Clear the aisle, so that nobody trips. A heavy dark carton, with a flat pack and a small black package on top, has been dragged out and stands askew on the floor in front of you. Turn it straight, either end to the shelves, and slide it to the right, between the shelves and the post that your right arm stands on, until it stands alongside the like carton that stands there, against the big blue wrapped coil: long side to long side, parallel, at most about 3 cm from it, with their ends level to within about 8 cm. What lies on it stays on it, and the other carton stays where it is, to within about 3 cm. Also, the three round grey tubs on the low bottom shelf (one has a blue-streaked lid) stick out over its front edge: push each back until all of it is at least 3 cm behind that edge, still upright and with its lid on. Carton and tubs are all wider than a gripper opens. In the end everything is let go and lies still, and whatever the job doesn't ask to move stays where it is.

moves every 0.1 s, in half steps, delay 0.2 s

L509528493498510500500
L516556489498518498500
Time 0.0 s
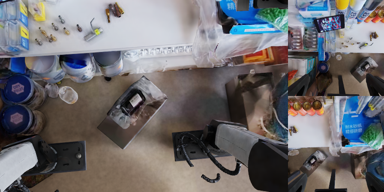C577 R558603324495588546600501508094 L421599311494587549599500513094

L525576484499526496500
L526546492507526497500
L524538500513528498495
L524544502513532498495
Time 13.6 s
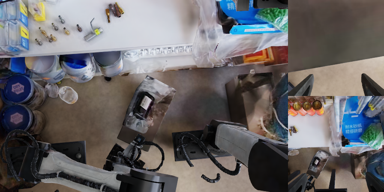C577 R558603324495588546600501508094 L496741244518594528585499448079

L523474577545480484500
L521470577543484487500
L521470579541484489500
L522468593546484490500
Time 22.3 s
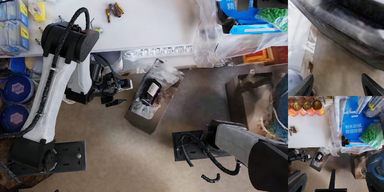C577 R558603324495588546600501508094 L489741308569570515516505401080

L536502482494512477500
L534502479494512477500
L526500478494512479500
L520498477493510481500
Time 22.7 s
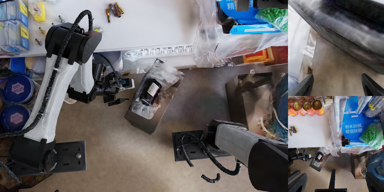C577 R558603324495588546600501508094 L492742309572568514515504401080

L518496477493510483500
L518496479493508483500
L516496478493508483500
L516496478495508483500
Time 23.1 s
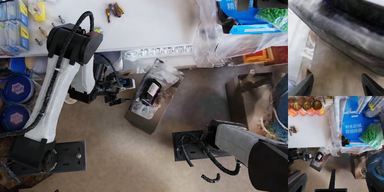C577 R558603324495588546600501508094 L493743309574566513514504401080

L514496480495508485500
L513494486496508489500
L511492494497506491500
L507494497499504496500
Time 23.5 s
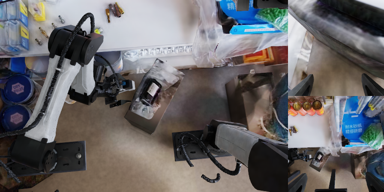C577 R558603324495588546600501508094 L494743307576564510513501401080

L503496494
L501500496
hold
hold
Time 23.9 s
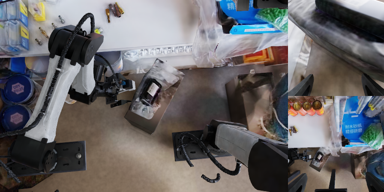C577 R558603324495588546600501508094 L495742307579561509511500401080

L513510494501500492500
L526520490503500484500
L533518485501500480500
L535506484501498482500
L537484496505498483500
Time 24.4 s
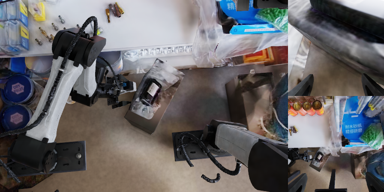C577 R558603324495588546600501508094 L497745305581558508510500400080

L544476493505500483500
L551470488505502483500
L552468491505502483500
L555464497507500483500
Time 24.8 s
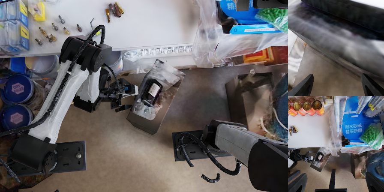C577 R558603324495588546600501508094 L501746302583555509511498401080

L557464502507498481500
L560462504509498483505
L562462507511498484505
L563462509511498486508
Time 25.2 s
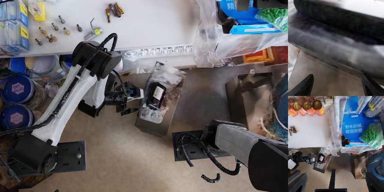C577 R558603324495588546600501508094 L507745299585552507510497401080

L565464511511496486505
L568464516511496486506
L572464521513494486500
L573464525513492486500
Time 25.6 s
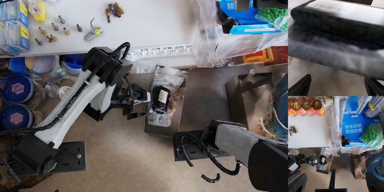C577 R558603324495588546600501508094 L513744295586551505508495400088

L574464529515492484500
L577464534515490484500
L581464538517488483500
L586464543518486481500
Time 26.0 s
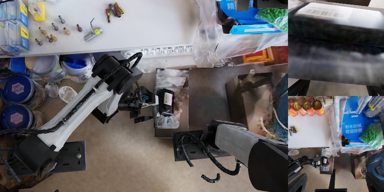C577 R558603324495588546600501508094 L521744292586550502506493400091

L589466548518486479500
L595462547520488477500
L602458544521488475500
L602456542519490473500
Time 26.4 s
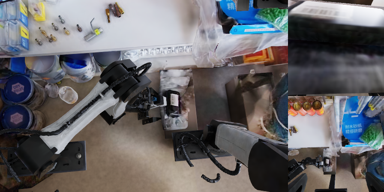C577 R558603324495588546600501508094 L529746291587549502507493400091

L605454540519490473500
L603452538517492472500
L603450536517492472500
L605450536517492472500
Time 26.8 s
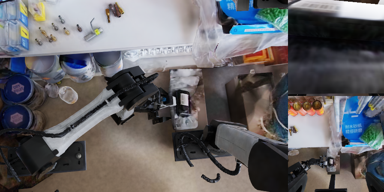C577 R558603324495588546600501508094 L539747292589545504507494400091

L606450535517490474500
L606448535517490474500
L606448535514490476500
L606448533514492478500
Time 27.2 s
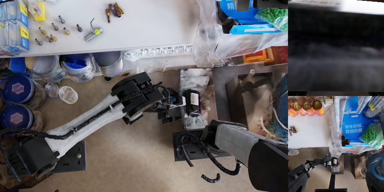C577 R558603324495588546600501508094 L550748293591541505507495400091

L606448533514492478500
L606446533514492478500
L606446533514492478500
L604446532514490480500
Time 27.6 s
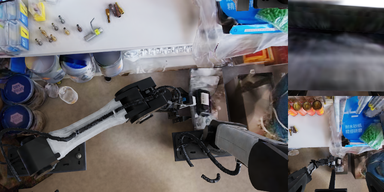C577 R558603324495588546600501508094 L562749294592538505507495400091

L602444532514490480500
L594444531513490482500
L590442530513490482500
L572442529511490482500
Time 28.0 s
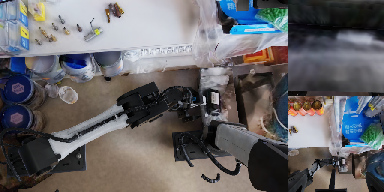C577 R558603324495588546600501508094 L571750295593537505507496400091

L558442526511490484500
L520444524513490486500
L496444522513490486500
L492444521512490488500
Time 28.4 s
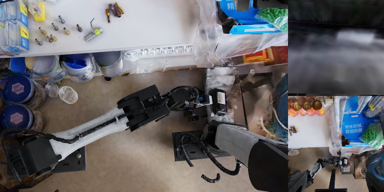C577 R558603324495588546600501508094 L576750295593537505507496400091

L491438527513490486500
L504424537515490482500
L509416542518490481500
L513416543518492479500
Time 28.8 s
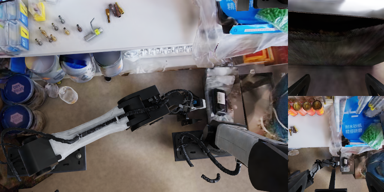C577 R558603324495588546600501508094 L568754291591541504507494400091

L513422545518492481500
L511428544518492481500
L508430546517492483500
L510430546517492483500
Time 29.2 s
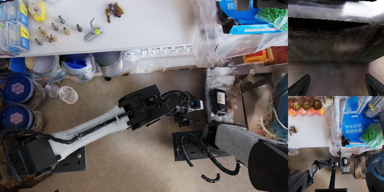C577 R558603324495588546600501508094 L566752290591541504507494400091

L510430546517492483500
L518428548517492483500
L522428547517494483500
L526430547515494482500
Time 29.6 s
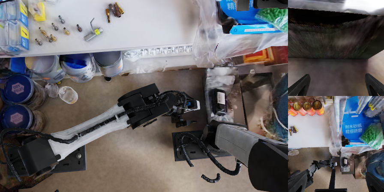C577 R558603324495588546600501508094 L563752290591542504507494400091

L528432548516494480500
L526434547515492482500
L527436545515492482500
L525440541515492484500
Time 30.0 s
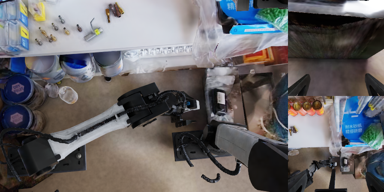C577 R558603324495588546600501508094 L562751290591541504507494400091

L517458529512494488500
L505482517507494495500
L495504507
L491514503
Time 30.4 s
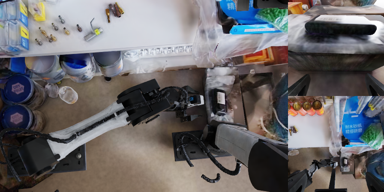C577 R558603324495588546600501508094 L567742295594532507508500400091

L492514501
L494512499
L494512497
L494512497
